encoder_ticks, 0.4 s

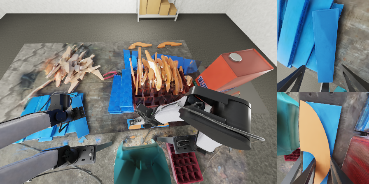R joints 54 114 38 -3 -2 -44, 155 -70 24, 6 17 -98, 99 14 8, 36. L joints 4 82 21 -14 -15 -14, 211 376 96, 23 29 -93, 36 -91 -20, 91. Camera 66 5 690, 43 -7 -90, -9 -100 4
2667,3348,2480,2015,2025,1546,36,2094,2979,2290,1890,1876,1894,91

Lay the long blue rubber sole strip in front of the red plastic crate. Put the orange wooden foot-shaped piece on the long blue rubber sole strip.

2667,3348,2479,2016,2025,1546,18,2092,2968,2289,1889,1875,1892,92
